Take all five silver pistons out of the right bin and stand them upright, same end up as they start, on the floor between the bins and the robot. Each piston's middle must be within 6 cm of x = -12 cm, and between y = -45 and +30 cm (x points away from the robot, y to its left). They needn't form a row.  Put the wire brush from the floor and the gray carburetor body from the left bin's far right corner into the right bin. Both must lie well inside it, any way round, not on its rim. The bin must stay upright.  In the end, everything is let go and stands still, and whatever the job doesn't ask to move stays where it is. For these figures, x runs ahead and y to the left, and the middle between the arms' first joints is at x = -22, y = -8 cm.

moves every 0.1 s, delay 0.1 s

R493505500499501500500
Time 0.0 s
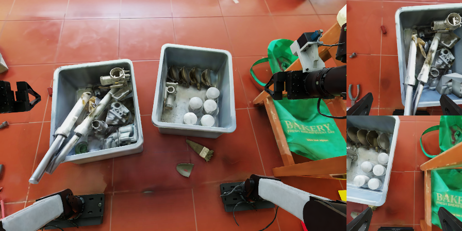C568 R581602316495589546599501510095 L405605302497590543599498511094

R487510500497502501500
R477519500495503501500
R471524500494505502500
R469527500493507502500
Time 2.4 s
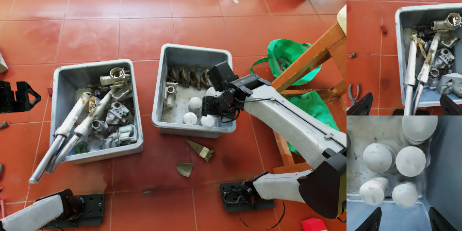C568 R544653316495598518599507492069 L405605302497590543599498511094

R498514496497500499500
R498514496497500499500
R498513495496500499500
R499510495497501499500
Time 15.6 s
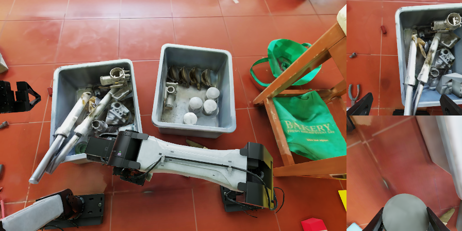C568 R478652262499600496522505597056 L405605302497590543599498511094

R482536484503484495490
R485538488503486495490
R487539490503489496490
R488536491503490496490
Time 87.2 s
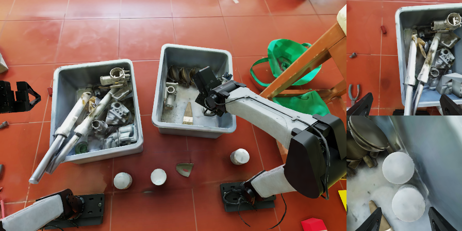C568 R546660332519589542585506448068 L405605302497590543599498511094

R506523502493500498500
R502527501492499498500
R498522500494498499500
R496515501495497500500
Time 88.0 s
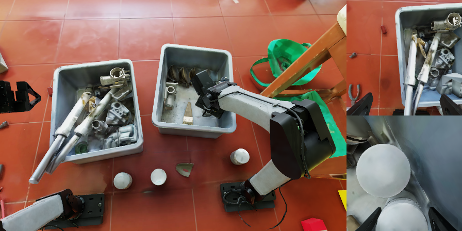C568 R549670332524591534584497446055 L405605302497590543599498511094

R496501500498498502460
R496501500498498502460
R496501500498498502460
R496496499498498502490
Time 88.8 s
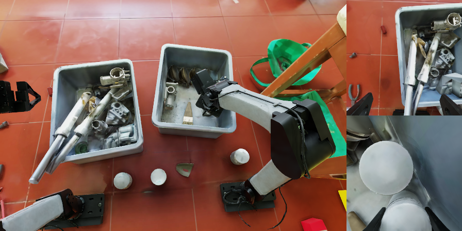C568 R548669331523593530585496448055 L405605302497590543599498511094

R499450502
R500456501503500501490
R501467500503500500490
R503482497
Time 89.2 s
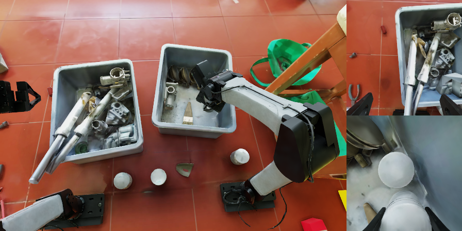C568 R547660333521592532585498448055 L405605302497590543599498511094

R503488497
R501487500
R501487502503500501490
R500487503504500501490
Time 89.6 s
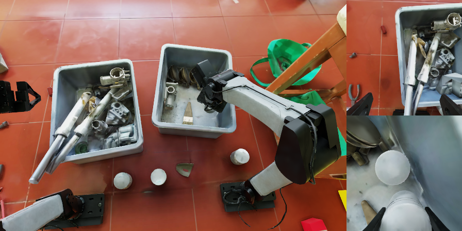C568 R548660331523593529585496448055 L405605302497590543599498511094

R499488503504500501490
R500492503503500500490
R500497502
hold
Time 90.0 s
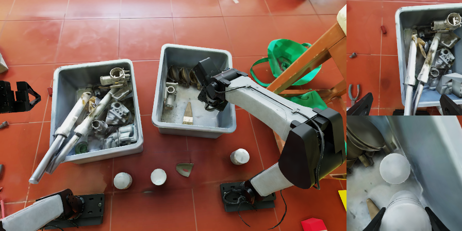C568 R547657332521592532585499448055 L405605302497590543599498511094

hold
hold
hold
hold
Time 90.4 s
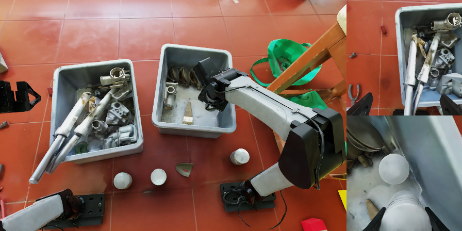C568 R548657332522592532585498448055 L405605302497590543599498511094

hold
hold
hold
R499493500
R499485499
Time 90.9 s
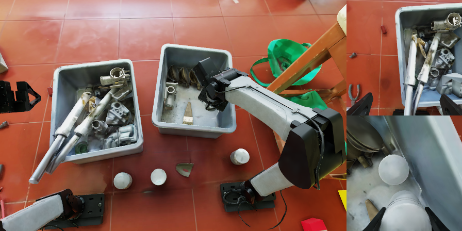C568 R548656332522592532585497448055 L405605302497590543599498511094

R496474497
R495468493500499501490
R484458478500497501490
R474450464500495502490
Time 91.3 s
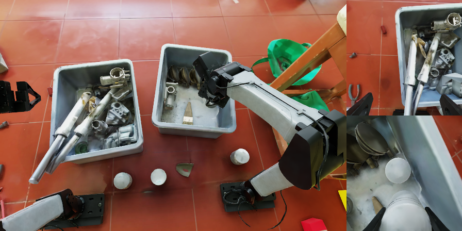C568 R546648332521592534586499449055 L405605302497590543599498511094

R470457458500494503490
R473469458500496502490
R480482460498498501490
R479489462498498501490
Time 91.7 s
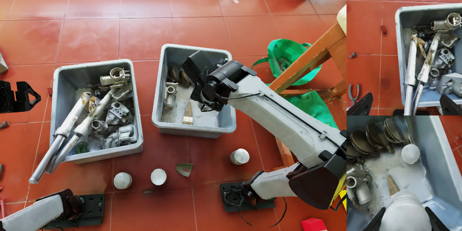C568 R534635321515591538591502458055 L405605302497590543599498511094

R477490463500498502490
R476488464501498503490
R475489465501498503490
R475491466501498503490
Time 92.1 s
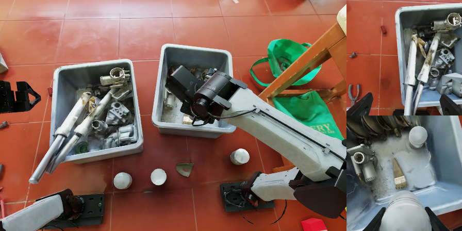C568 R525633309511592539593504464055 L405605302497590543599498511094

R475493466501498503490
R475497466501498503490
R475499466501499502490
R476502467501499502490
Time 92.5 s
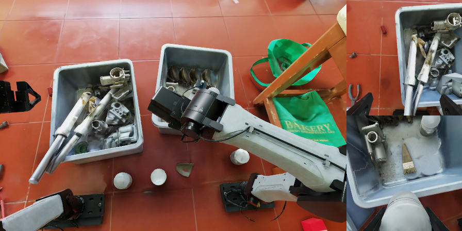C568 R515631298505591540595508471055 L405605302497590543599498511094

R476508468501499501490
R476516470500499500490
R476521471500499499490
R477529474500499498490
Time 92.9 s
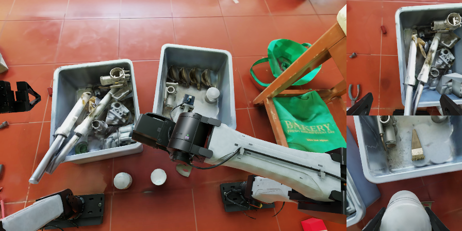C568 R505634286501591541597509478055 L405605302497590543599498511094

R479534476500499498490
R481539478499499497490
R486545481499500496490
R488548484499500496490
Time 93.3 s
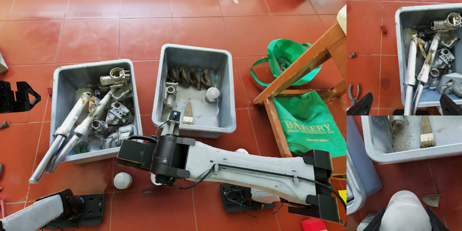C568 R499642279500591541598508481055 L405605302497590543599498511094

R491550486499501496490
R493551490499501496490
R495549492499501496490
R498545494499501496490
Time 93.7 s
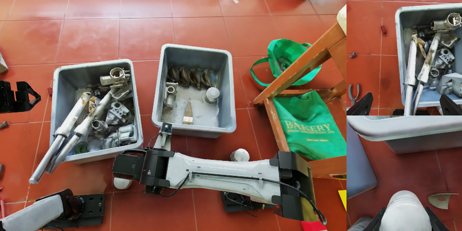C568 R496656276504592540598504482055 L405605302497590543599498511094

R499539495499501497490
R501527495
R503524496499501497490
R504523496499501497490
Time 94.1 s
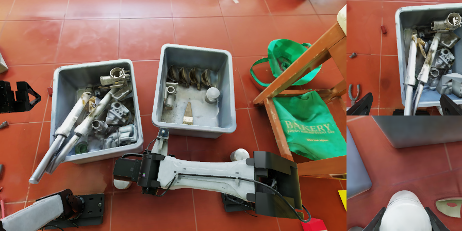C568 R495663276504592540598504482055 L405605302497590543599498511094

R507525496498501495490
R509525495498501495490
R508522495498501495490
R508521495498501495490
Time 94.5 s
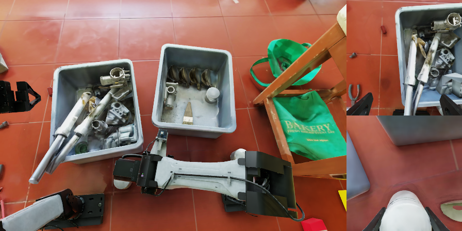C568 R494667276505592540598503482055 L405605302497590543599498511094

R508521495498501495490
R509522495498500495490
R510519495498500495490
R510516495498501495490
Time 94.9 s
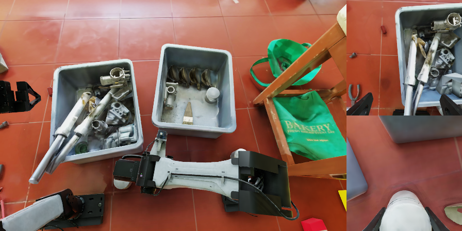C568 R494670276505592540598503482055 L405605302497590543599498511094

R510513495498501496490
R510512495498500496490
R510512495498500496490
R510511495498500495490
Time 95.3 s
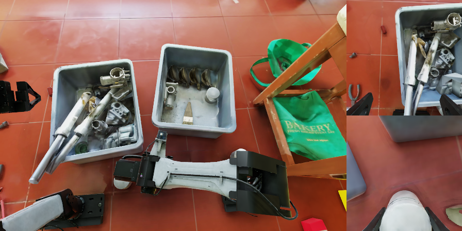C568 R494671276505592540598502482055 L405605302497590543599498511094

R508509495498501496490
R507508496498501497490
R506508496498501497490
R506508496498500497490
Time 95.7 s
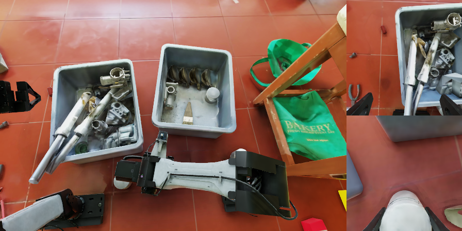C568 R495671276506591540598502481055 L405605302497590543599498511094

R506508496498500497490
R506507496498500497490
R506507496497501497490
R506507496497501497490
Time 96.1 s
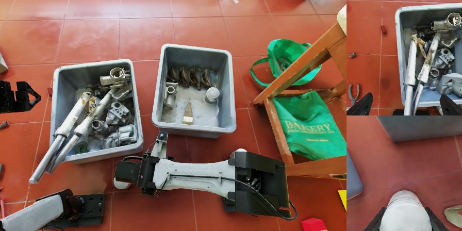C568 R495671276506591541598502482055 L405605302497590543599498511094

R506507497497501497490
R506507497497500497490
R506507497497500497490
R506507497497500497515
R506507497497500497515
R506507497497500497514
hold
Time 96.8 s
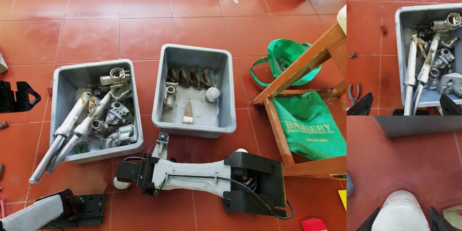C568 R498675274511592537598496481069 L405605302497590543599498511094

R496491503501500503500
R494490503502500503500
R494481503502500504500 L503501504
R494471503503500505500 L505503507501500500500
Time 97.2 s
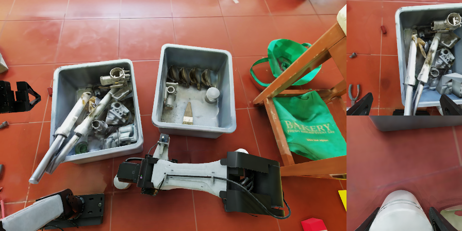C568 R498675274512592537598495481069 L405605302497590543599498511094

R494458505503501507500 L506504510
R495449506504501508500 L506505511502500500500
R498446507504501507500 L505506512
R500457506504501505500 L502505510
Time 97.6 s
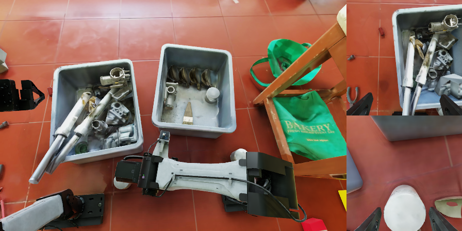C568 R496663274505593538598502481069 L408605304498590544600497509094

R504459509504502504500 L504505512502498501500
R508459513505503503500 L506507515503498501500
R510453518506504504500 L508509517503499501500
R507458517506504504500 L505506514503498500500
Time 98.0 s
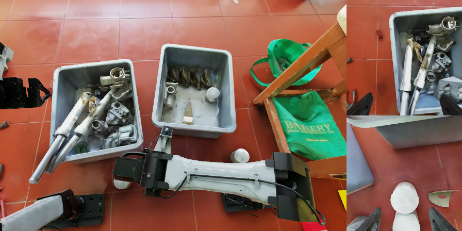C568 R498652275503592538598506480069 L410607307499589545600497508094

R511461522507505503500 L506506518504498501495
R516465526507507502500 L509508523504498501495
R521464532508508502500 L514511527504499501500
R517467528508506502500 L510509523504498500500
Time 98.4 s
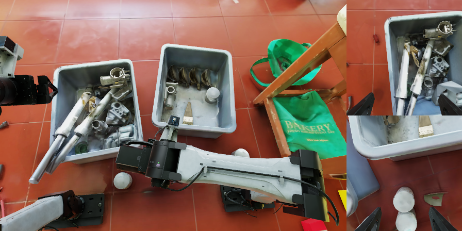C568 R502642282504591541596508473069 L414609312499588548600497507090

R518471530508507502500 L509509525505497500494
R520476533508507500500 L510509527506497501494
R524479539509509500500 L514511531506498501500
R526481542509509499505 L516513533506498501495
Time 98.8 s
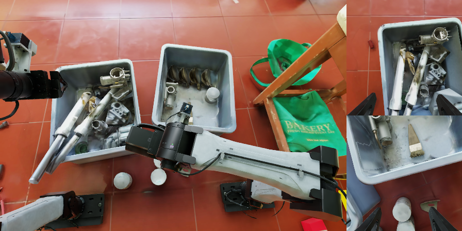C568 R510637292509589544592510462070 L420613320499585552600497506084

R526483542509509499505 L515512534507498501495
R526487541509508498500 L514511533507497501500
R526491541509508497500 L514510534507497501495
R526494541508508497500 L515511534508497501495
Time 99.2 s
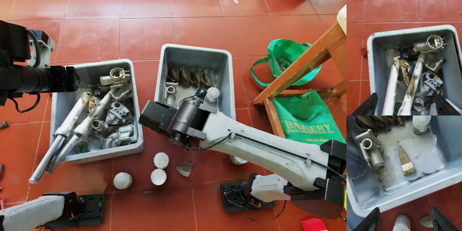C568 R518635302515588546588509453073 L424616327499583555600497505078

R525497542508508497500 L515512533507498501500
R525501542508508497500 L515512533507498500500
R525504542508508496500 L515511534508498500500
R524507541507508495500 L516511533508498500500
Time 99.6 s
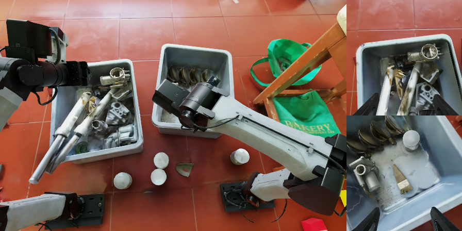C568 R527635314522585547582510443073 L430620336500580559600497504076

R523509542507508494500 L517512533508498501500
R523512543506508494500 L517512533508498501500
R523511542506508494500 L516512533508498501500
R524512543507508494500 L515513532507498500500
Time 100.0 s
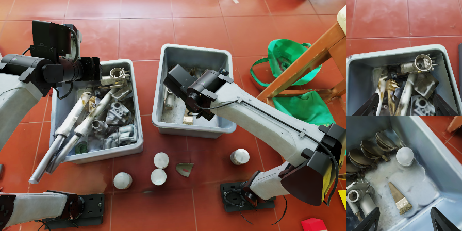C568 R537640326533583545574507433073 L437625345500577564600498503076

R523511543507508494500 L516513533507498500500
R523511544507508495500 L516513533508498500500
R522514543507508495500 L517512532508498500500
R520514543508508495500 L516511531509498500500
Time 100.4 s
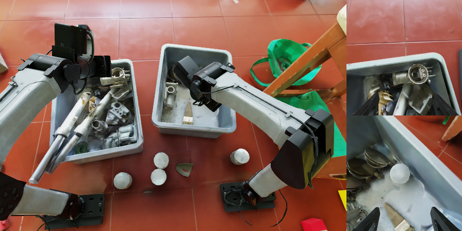C568 R545646336541581541567504426073 L442631353500575567600498502076

R518514541508507495500 L514511529508498500500
R512508534508505496500 L510507524507498500500
R507509527507503497500 L507508519506498500500
R503510521507501498500 L506507517506498500500
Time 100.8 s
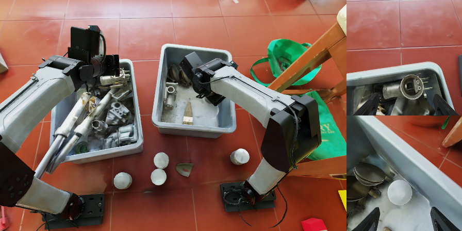C568 R550651342546580540562503422073 L445635358500572569600498502076

R502513519506501498500 L506509515505498500500
R504514516505501497500 L506512512503498500500
R506515513504501496500 L505514509
R506514511504501496500 L504513508
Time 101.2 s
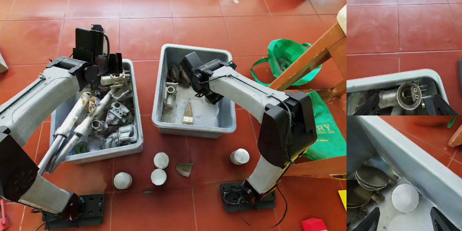C568 R549655345546579541561506421073 L446636361500570571600498502076

R505511510504501496500 L503511507502498501500
R505511510504501497500 L503511507
R505510510503501497500 L503511506
R506511509503501497500 L503512506
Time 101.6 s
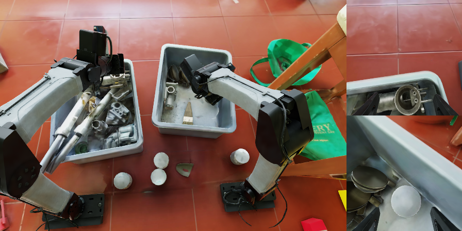C568 R550658346546578541561506421073 L447638362500569572600498502076

R505508508503500497500 L502510505
R505506507503500496500 L501509504
R504503507503500496500 L500507503
R504502507503500496500 L500507503
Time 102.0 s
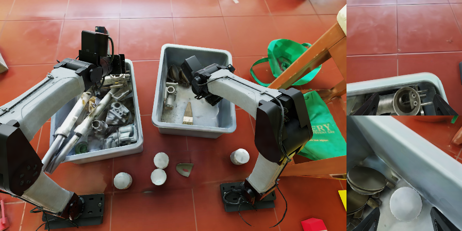C568 R550659346546578541560506421073 L447639363500569572600498502076

R504503507502500497500 L500507503
R504503507502500497500 L500507502
R503502505502500497500 L501507501
R503501504 L501504501
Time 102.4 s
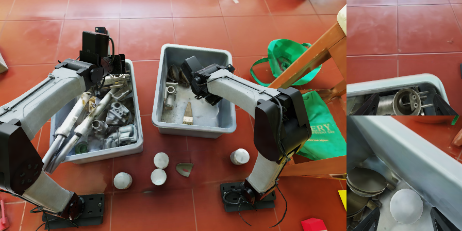C568 R551660347548577542560506421073 L447640363499569572600499503076

R502500502
R501500501
hold
hold
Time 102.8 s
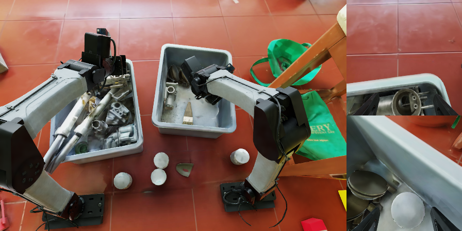C568 R551660348549576543561506421073 L448641364498569572600499504076

hold
R502508499497500500500 L501503496499497498495
R505516499494500499500 L502508492497493497495
R504524499493500499500 L502515492495493498500
R501528499492500499500 L501521492494495499500
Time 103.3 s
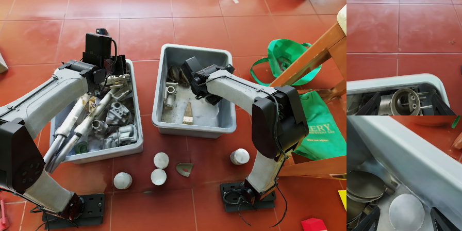C568 R553664348551576540560502420073 L449641363497569572600496508072

R497523499494499501500 L498530494491497501500
R498517499495500501500 L496535494490498502500
R499509499497500501500 L497531494491499502500
R499505499 L497523495493500502500
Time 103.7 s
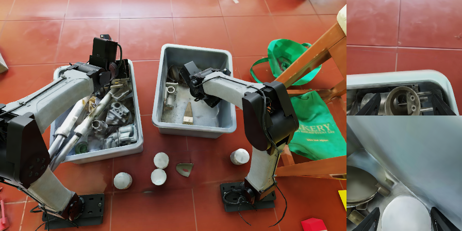C568 R553670348551577537561498421073 L449650363495574567599498510072

R499503499 L497512495495500501500
R500502499 L497508495496500501500
R500502499498500501460 L497506495497500501460
R500502499498500501460 L498506496497500501460
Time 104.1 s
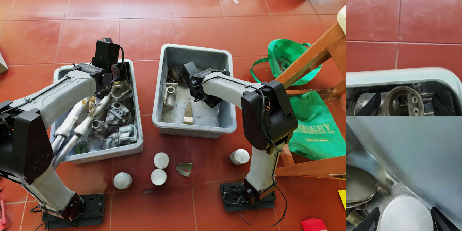C568 R553670348552577537561498421056 L448652362493575566599499511054

R499501498498500501460 L500505496497501500460
R498501499498500502460 L501506496497501500460
R498501499498500501460 L501505496497501500460
R498498498 L501499495497501500490
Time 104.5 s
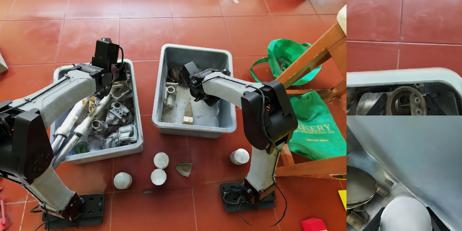C568 R553670348552577537561498420056 L448652362493575566599499511054

R498494498 L501493495497501500490
R498489498 L501485494
R498484499 L501477493
R498480501 L501463492
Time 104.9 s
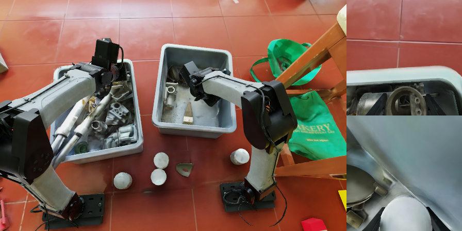C568 R553670347552579534561494421056 L448651361493577563599499511054

R498476503 L502450491
R498474504503500501490 L502442490
R499475504504500502490 L502442489
R499473504504500502490 L502442488504501499490
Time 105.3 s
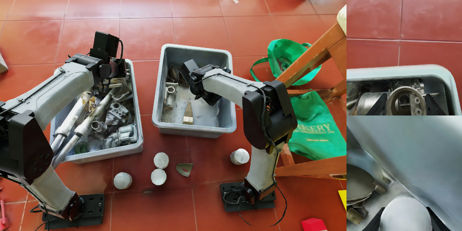C568 R553668347552579532561493421056 L449646359493581559599501511054

R498471504505500502490 L502441491507500499490
R497468505506500502490 L502440494509500498490
R497468505506500502490 L502440498511499497490
R497469505506500502490 L501442500512499497490
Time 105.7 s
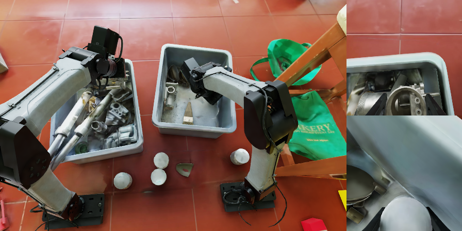C568 R553665346552579531560491421056 L449640355493583555600503509054

R497471505506500502490 L501445501512499497490
R497472505506500502490 L501448502512499497490
R498473504507500502490 L501448502512499497490
R497472505507500502490 L501447503513499497490
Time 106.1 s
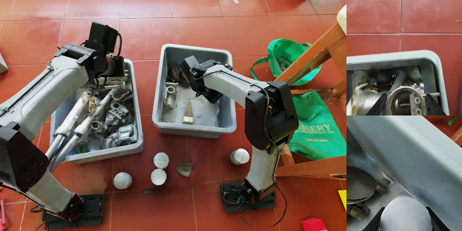C568 R553664346552579531560491421056 L450638353493584555600503509054

R497472505507500502490 L501446503513499497490
R497474505507500502490 L501448504513498497490
R497475505507500502490 L500451505513498497490
R497476505507500502490 L500454506513498497490
